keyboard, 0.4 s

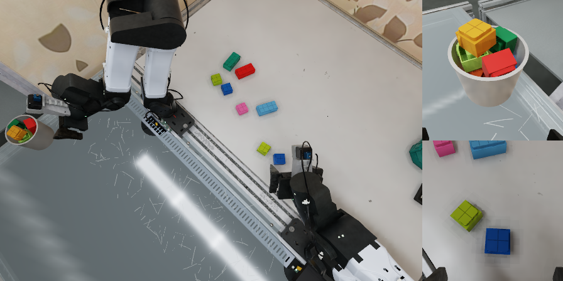R 210 638 112, -5 69 72, 100 0 6, 87. L -459 627 247, -88 44 -19, -22 0 98, 94. Camera 714, -1 96 29, 100 1 0

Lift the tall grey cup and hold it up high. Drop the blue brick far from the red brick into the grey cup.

R> a2 f29 w17 e2 x28 L> a29 f22 s8
